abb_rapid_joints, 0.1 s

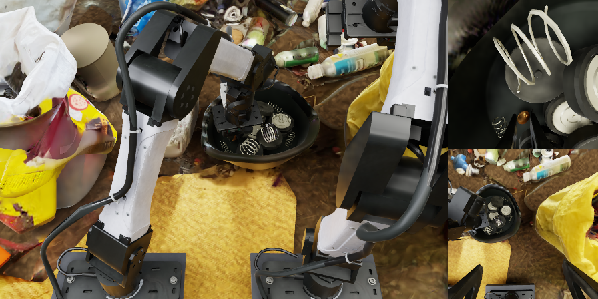R joints -13 77 98 -84 -5 -12, 272 -217 362, 47 -1 -88, 1 -100 1, 92. L joints -32 124 80 -41 -6 -45, 359 -28 30, 15 4 -99, 24 -97 -1, 14. Camera -250 -2 754, 62 0 -79, 0 -100 1
T_ROB_R: MoveAbsJ [-13.0,77.2,98.4,-84.5,-5.3,-12.5], vmax, fine, tool0;
T_ROB_R: g_MoveTo 91.8;
T_ROB_L: MoveAbsJ [-31.6,124.0,80.3,-40.9,-6.1,-44.8], vmax, fine, tool0;
T_ROB_L: g_MoveTo 14.2;

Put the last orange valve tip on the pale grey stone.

T_ROB_L: MoveAbsJ [-31.5,118.5,87.1,-48.6,-6.5,-44.7], vmax, fine, tool0;
T_ROB_L: g_MoveTo 7.2;
